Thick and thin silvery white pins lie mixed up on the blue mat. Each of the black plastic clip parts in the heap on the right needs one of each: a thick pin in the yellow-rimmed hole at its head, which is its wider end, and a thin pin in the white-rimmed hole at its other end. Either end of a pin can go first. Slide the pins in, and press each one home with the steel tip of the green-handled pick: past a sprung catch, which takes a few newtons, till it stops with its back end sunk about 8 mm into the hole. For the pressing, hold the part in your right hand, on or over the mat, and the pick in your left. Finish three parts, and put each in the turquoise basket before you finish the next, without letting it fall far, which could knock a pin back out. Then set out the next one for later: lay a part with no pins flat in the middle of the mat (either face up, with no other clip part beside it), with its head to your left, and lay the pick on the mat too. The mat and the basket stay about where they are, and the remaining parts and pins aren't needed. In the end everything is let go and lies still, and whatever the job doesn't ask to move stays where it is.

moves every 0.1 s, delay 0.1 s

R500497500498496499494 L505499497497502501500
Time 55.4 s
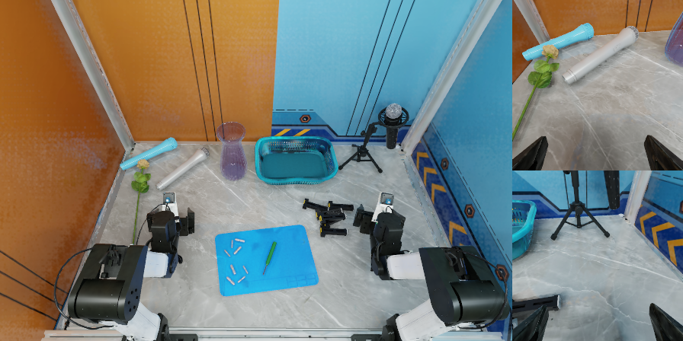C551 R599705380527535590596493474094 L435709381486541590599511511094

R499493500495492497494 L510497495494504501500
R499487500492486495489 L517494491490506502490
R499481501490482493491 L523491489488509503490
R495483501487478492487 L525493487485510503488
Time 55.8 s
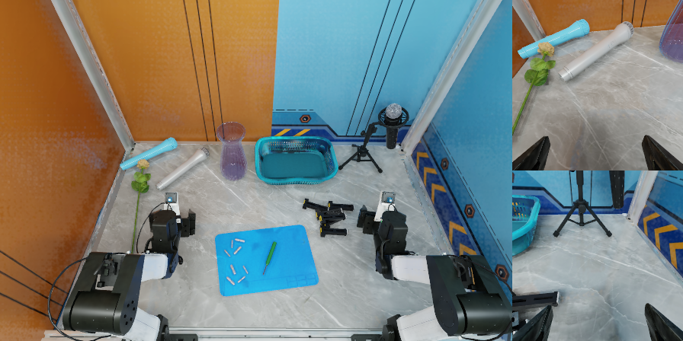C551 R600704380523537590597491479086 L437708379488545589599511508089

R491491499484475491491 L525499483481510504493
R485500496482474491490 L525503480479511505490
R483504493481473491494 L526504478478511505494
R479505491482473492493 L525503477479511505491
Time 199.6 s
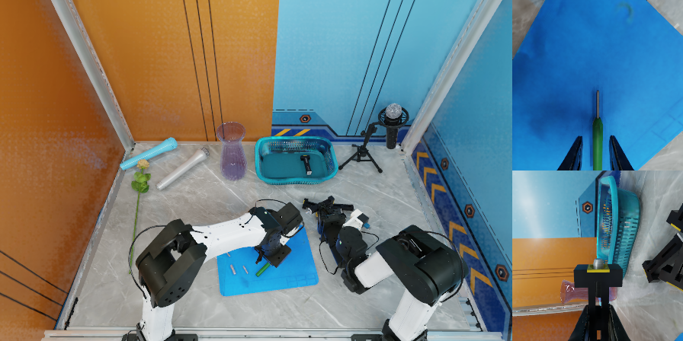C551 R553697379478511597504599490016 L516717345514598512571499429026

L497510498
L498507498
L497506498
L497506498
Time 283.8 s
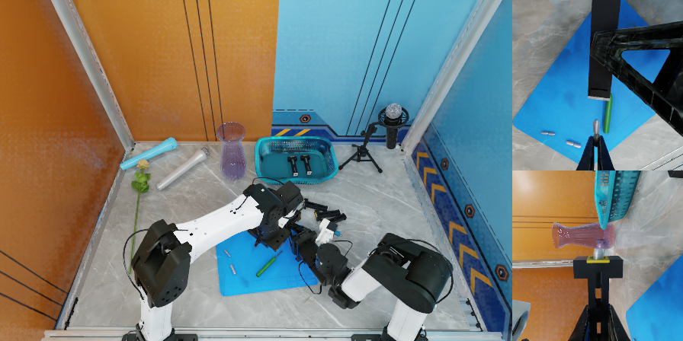C551 R526698363450511586508599492016 L512699348509599512575501434004

L504496503
L504496503
L504496503
L504496503
L504496503
L504497502
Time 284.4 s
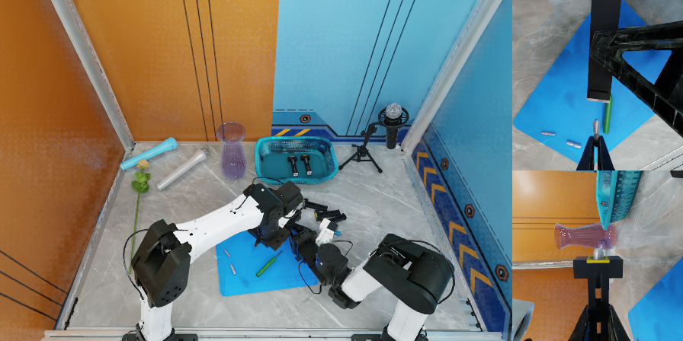C551 R526698363450511586508599492016 L512699348509599512575501434004

L503498502
L502499501
L502499501
L502499501
L502499501
L502499501
L502499501
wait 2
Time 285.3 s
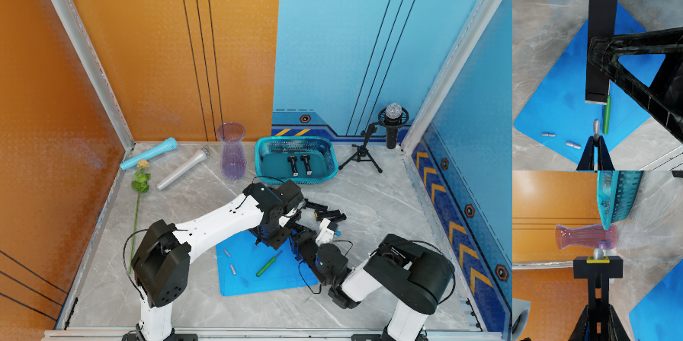C551 R526697363450510586507599492016 L513698348510599512575500434004

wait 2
R498500498
R496500496500498500490
R495500496
R495501496
R494501495500497500490
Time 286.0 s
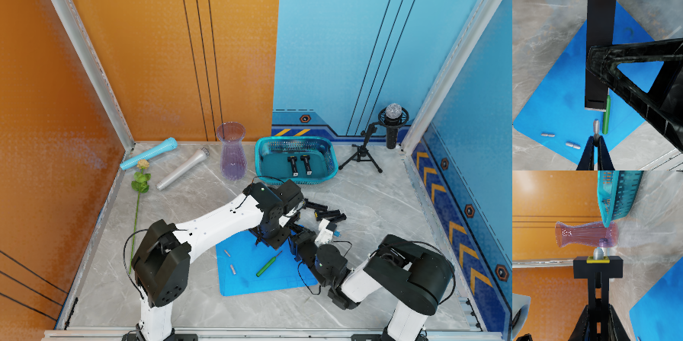C551 R525697362449510586507599492016 L513698348510599512575500434004

R495501496
R497501498
R498501498
R498501498
R499501499
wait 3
R496501497
R493501494500497500490
R491501492500496500490
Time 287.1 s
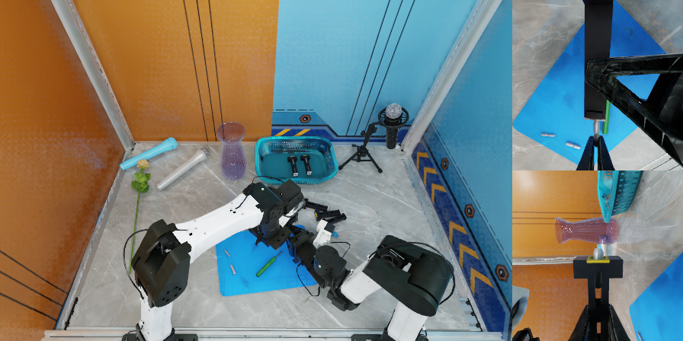C551 R523697360448510585507599493016 L513698348510599512575500434004

R491501492500496500490
R491501492500496500490
R491501491500496500490
R491501492500496500490 L503498503501500498497
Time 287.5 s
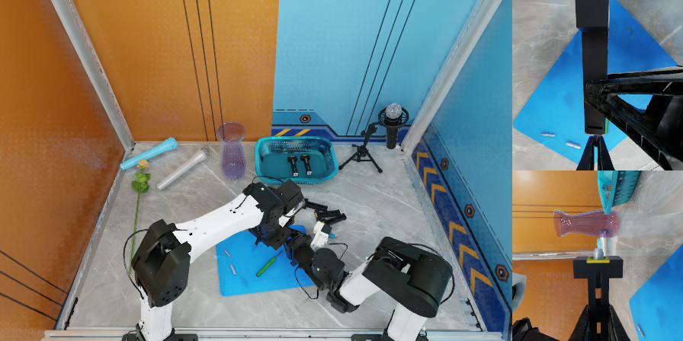C551 R521697358445510583508599493016 L513698348510599512575500434004

R492501493500495500490 L506497506502500497497
R493501494500496500490 L506497507503500497497
R491501493500495500490 L509495510504500495497
R489501491499493500490 L512494513506500494497
R489501490499493500490 L512494513506500494497
R487501488499492500490 L515492516507499493497
R484501487499490500490 L517491519509499492497
R484501486499490500490 L518491519509499491497
R482501485499489500490 L521489522510499490497
R481501483499488500490 L523488523511499489497
R479501482499487500490 L524487525512499488497
R478501480499486500490 L526486527513499487497
R476501479499485500490 L528484529513499486497
R475501478499484500490 L530483531514499486497
R475501478499484500490 L530483531514499486497
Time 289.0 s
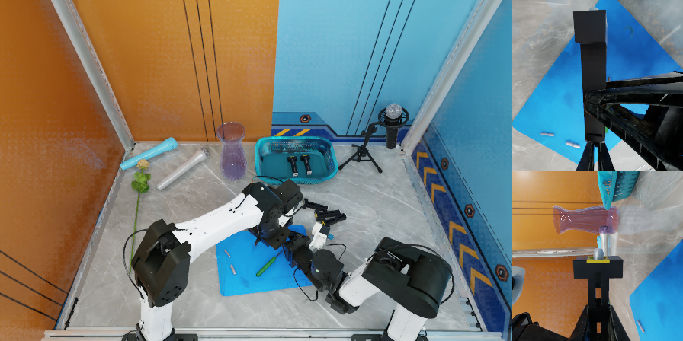C551 R520697357444510582507599493016 L513698348510599511575499434004

R475501478499484500490 L530483531514499486497
R475501478499484500490 L530483531514499486497
R476501478499484500490 L530483531514499486497
R475501478499484500490 L530483531514499486497
R475501478499484500490 L530483531514499486497
R475501478499484500490 L530483530514499486497
R475501478499484500490 L530483531514499486497
R482501484500488500490 L522488523511499489497
R489501490500492500490 L515492515507500493497
R496501496500497500490 L508496507504500496497
R502501502500501499490 L501500499500500500497
R502501502 L501500499500500500519
R502501502 L501499500500500499519
R512501510500504499490 L501499500501500500514
R521501518500507499490
R531501526500511499490 L498498498
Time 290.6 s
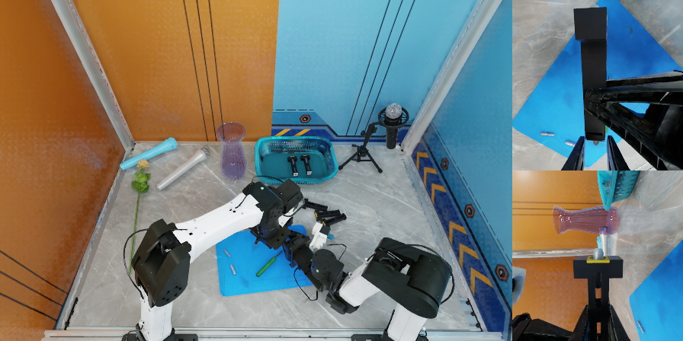C551 R521697358445510583507599493016 L513698348510599511575499434022

R537501529500513499490 L496497496
R535501527500512499490 L494496494
R537501525500512499490 L495496494
R538501524500512499490 L495495494
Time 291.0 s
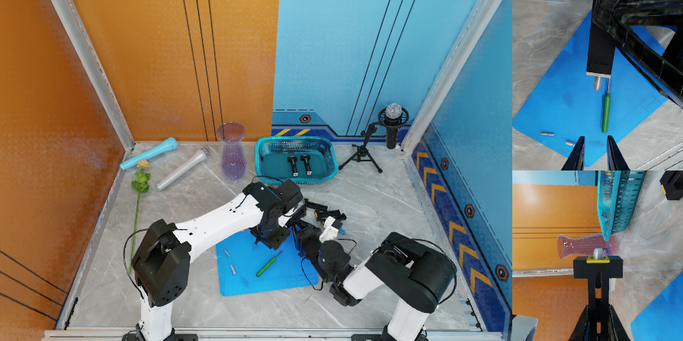C551 R530697366455510589506599492016 L513698348510599510575499434022

R537502522500512499490 L496494495
R539501521500512499490 L496494495
R540502520500512499490 L497494495
R541502519500512499490 L497494495
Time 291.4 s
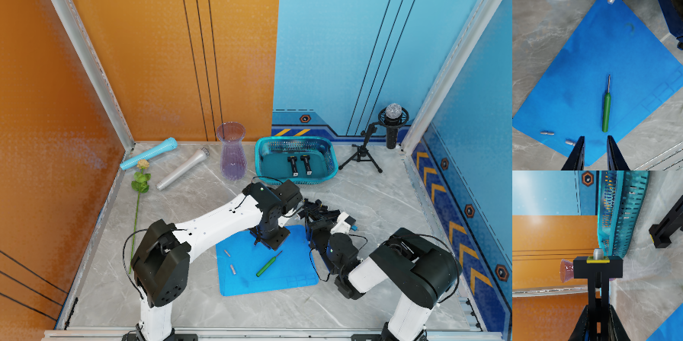C551 R543697374469510595505599491016 L512698347510599510575499434022

R527502512500508499490 L501508492502502497500
R513502505499503499490 L505522489504504495500
R504502501 L505521490504503495500
R503502501 L511521493505504494505
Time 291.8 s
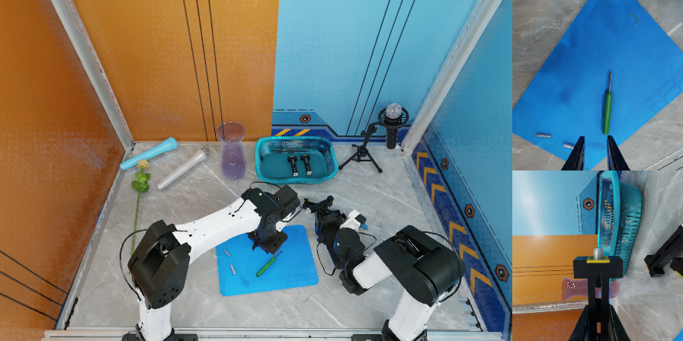C551 R551697378477510597504600491016 L511704345509599510574499433022

R504503501 L516517499506504492505
R504503501 L515519498506504493500
R504503501 L514518497505504494500
R503503501 L513511498504504495500
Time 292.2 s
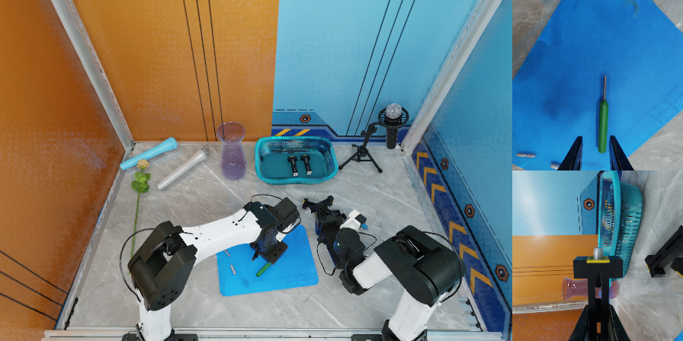C551 R551697378477510597504600491016 L513712344513598512573499431026

R503503501 L508510498502503497500
R504503501 L504512498501502499500
R503503501 L501515496499502501500
R503503501 L499517494498502503500
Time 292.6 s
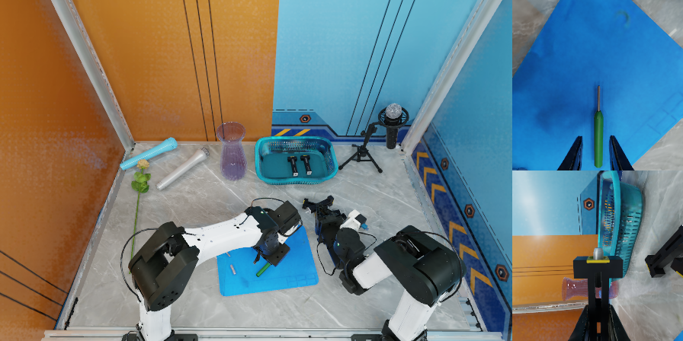C551 R551697378477510597504600491016 L515714344516598514571498430026

R503503501 L499516494498502503500
R503503501 L499514494498501503500
R504503501 L499513494498501503500
R503503500 L499511494498501502500
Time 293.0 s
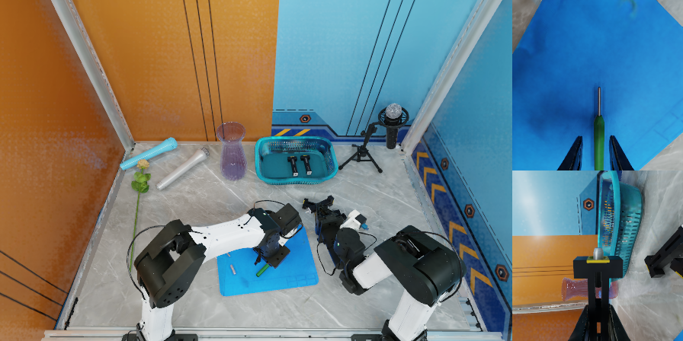C551 R551697378477510597504599491016 L515717344513598512571499430026

R502502500 L500508494
L500505495
L500504495
L500504495
L500504495
L500504495
L500504495
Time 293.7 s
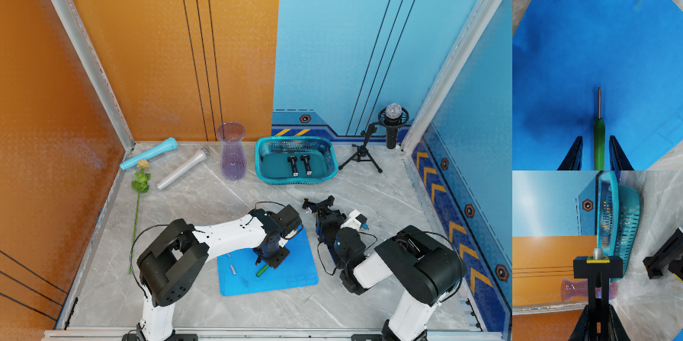C551 R552697378477510597504599490016 L515719344512599511571499430026

L500503495
L500502498
hold
hold
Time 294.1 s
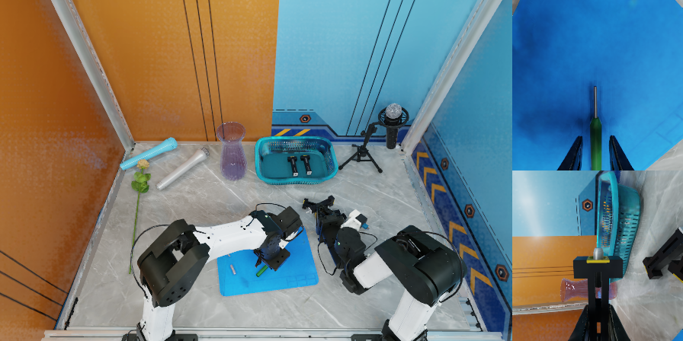C551 R552697378477511597504599490016 L515720343512599511571499429026

L499501499
L499501499
L499501499
L499501499
L499501499
hold
L499503499
L499505499499500501500
L499506499
L499507499499500502500
L499506499
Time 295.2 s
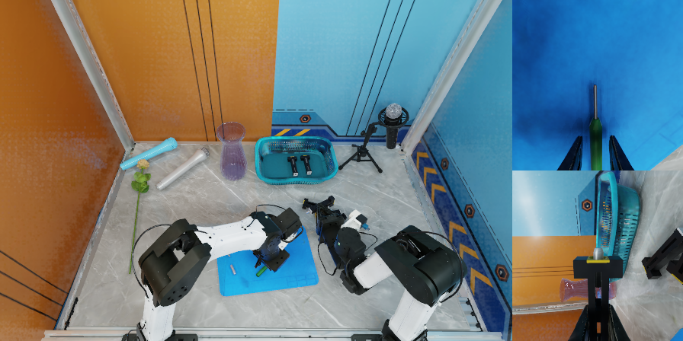C551 R552697378477511597505599490016 L514721342511599510571499429026

L499507499499500502500
L499507499499500502500
L498507499499500502500
L499507499499500502500
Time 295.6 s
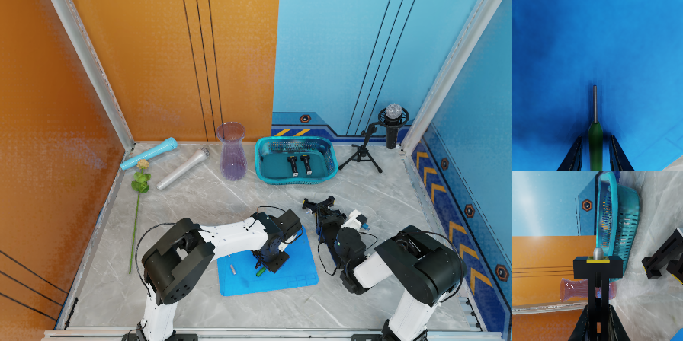C551 R552697378477511597505599490016 L514723342509599508571499429026

L500500500500500500500
hold
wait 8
L500500500500500500474
L500500500500500500474
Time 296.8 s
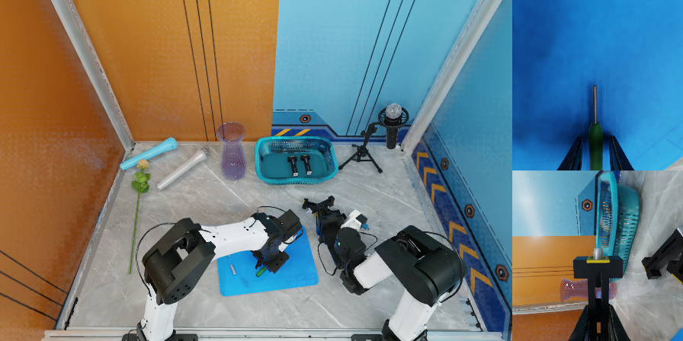C551 R552697378477511597505599490016 L514723342509599508571499429018

L500500500500500500490
L500500500500500500490
L500500500500500500490
hold
R491500496501498500490 L500493500
R481500492501495500490 L500486499
R471500486501492500490 L498472499500498500490
R465500483500489500490 L496457499500497500490
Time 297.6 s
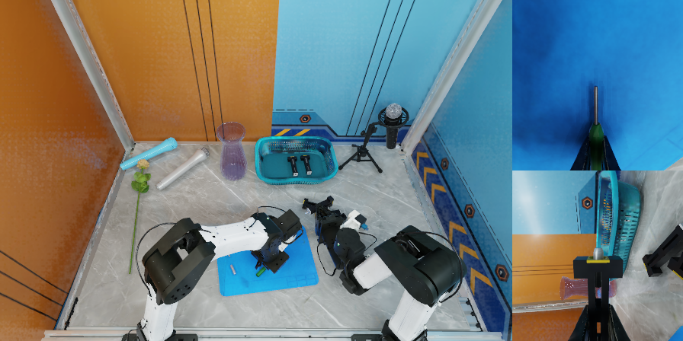C551 R550697377475511596505599490016 L514723342509599508571500429011

R468500483500490500490 L496448500501496499490
R470500483500490500490 L488444496502494498490
R470500483500491500490 L480449493502493499490
R472500483500491500490 L475457491501493500490
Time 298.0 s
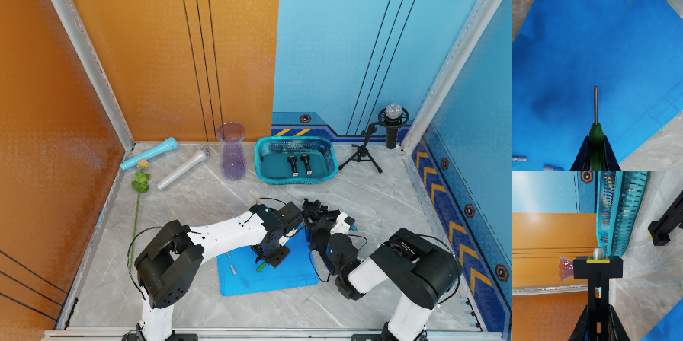C551 R540697372465511593506599491016 L513712341509599509572499431011

R478500486500493500490 L477466493500494501490
R481500488500494500490 L484475498500495501490
R483500488500494500490 L489480502501496501490
R483500488500494500490 L493481505502496500490
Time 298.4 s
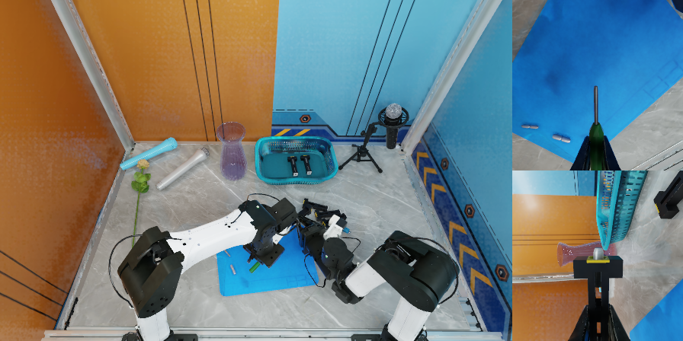C551 R533697368458511590507599491016 L508705338508599508574499433011

R485500489500495500490 L496480506502497499490
R487500491500496500490 L497481507502496498490
R488500491500496500490 L497482507502496498490
R489500492500496500490 L497483507502497498490
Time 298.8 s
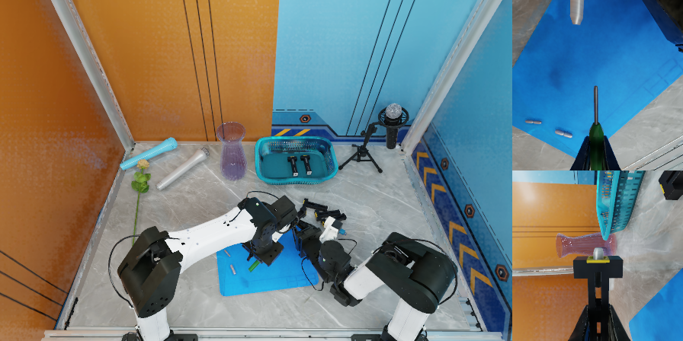C551 R530697365454511588507599492016 L508703339508599507575499433011

R488500492500496500490 L497483506502497499490
R489500492500497500490 L497484506503497499490
R491500494 L497485506503497499490
R494499496 L497487505502497499490
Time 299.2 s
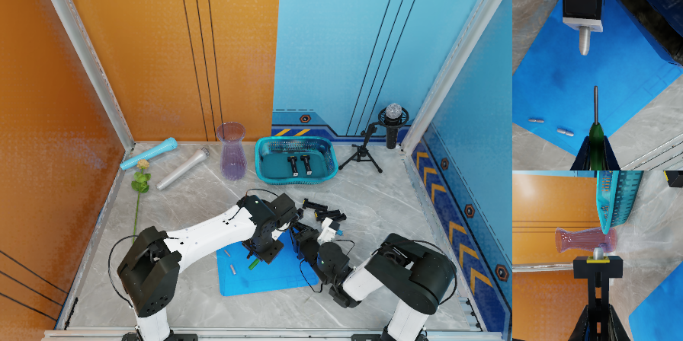C551 R528698364452511587507599492016 L508702339508599508575499434011

R496500498 L497487505502497499490
R496500498 L498487505502498498490
R497500498 L498488505502498498490
R496500498 L498488505502498499490
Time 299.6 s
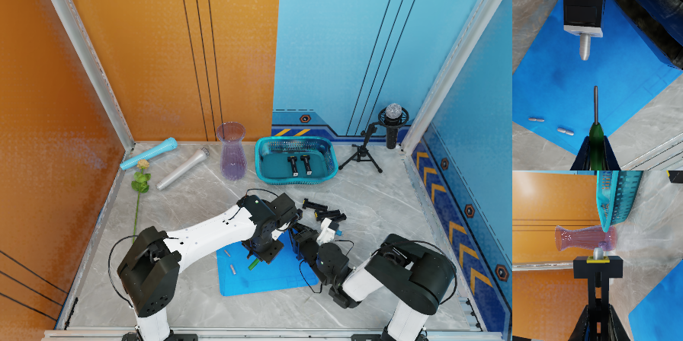C551 R527698363451511587508599492016 L508702339508599507575499434011

R496500498 L498488505503498499490
R496500498 L498488505503498499490
R496499498 L498488505503498499490
R496500498 L498488505502498498490
R497500499 L498488505502498498490
R498499499 L498488505502498498490
R498499499 L498488505503498499490
R498499499 L498488505503498499490
R498499499 L498489505502498499490
R498499499 L498489504502498498490
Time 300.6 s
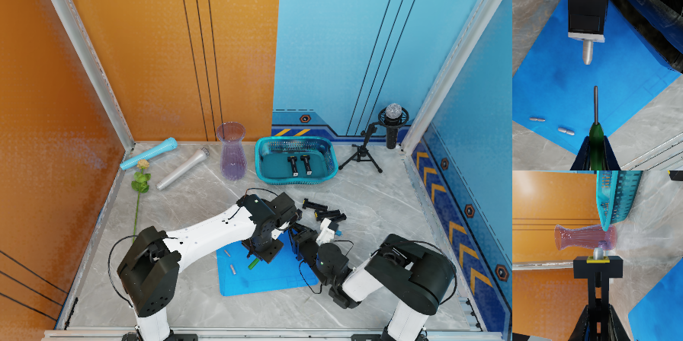C551 R527698363451511586508599492016 L507701340508599507575499434011

L499490504502498498490
L499490503502498499490
L499490503502498499490
L499490503502498499490
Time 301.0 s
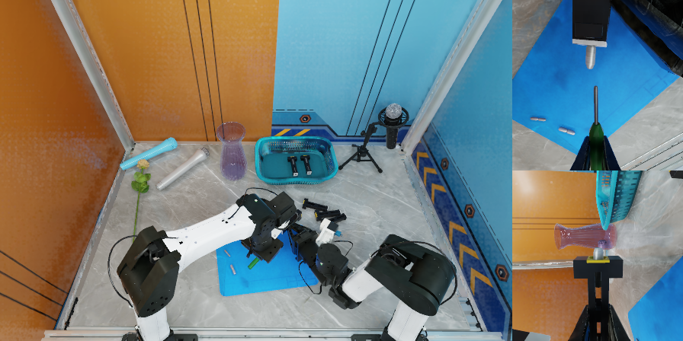C551 R526698362451511586508599492016 L507701340508599507576499435011

L499490503502498498490
L499490503
L499491503
L499491503
L499491503502499499490
L499491503
L499490503502499499490
L499491503
L499490503502499499490
L499491503502498498490
L499491503502498498490
L499491503
L499491503502499499490
L499491503502499499490
L499491503
L499491503
L499491503
L499491502
L499491502
L500492502
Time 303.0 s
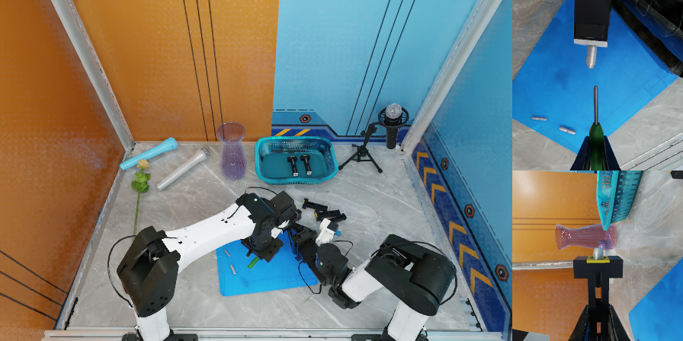C551 R526697363451511586508599492016 L507700340508599508576499435011

L499494502
L499495502
L499495501
L499495501
R498500499500499501490 L499495501501496499490
R496500497 L499495501501493499490
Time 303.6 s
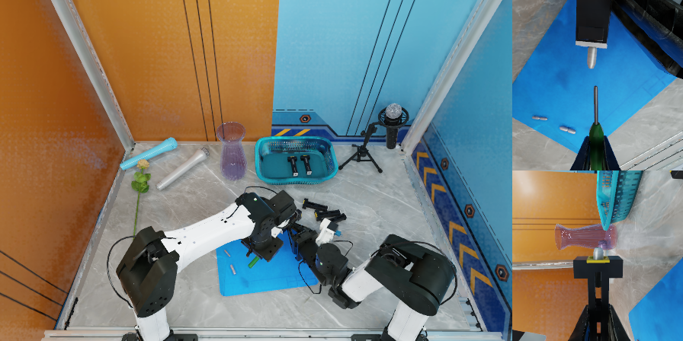C551 R526697363451511586508599492016 L507700340508599508576499435011

R494500496500498502490 L499495501501493499490
R494500495499498502490 L499495501501495499490
R497500498 L499495501501497499490
L499495501
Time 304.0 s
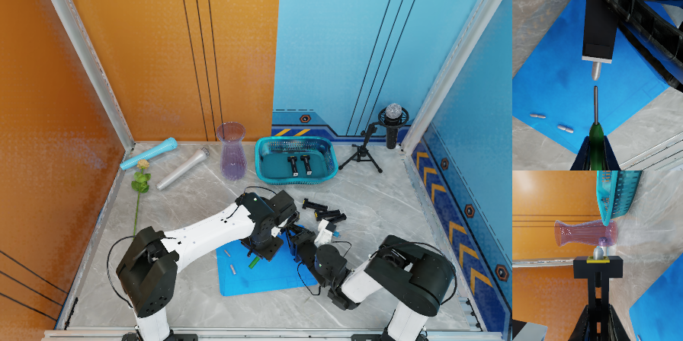C551 R525697361449511585507599492016 L507700340508599508579498439011

L499495501
L499496501
L499496501
L499496501
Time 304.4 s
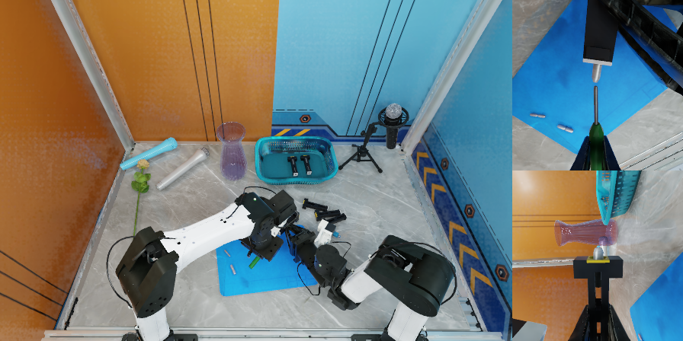C551 R524697361449511585506599491016 L507699340509599508580498440011

L499497501
L499498501
L499497501
L499497501
L499498501
L499498501
L499498501
L499497501
L499498501
L499498501
L499498501
L499498501
L499498501
L499498501
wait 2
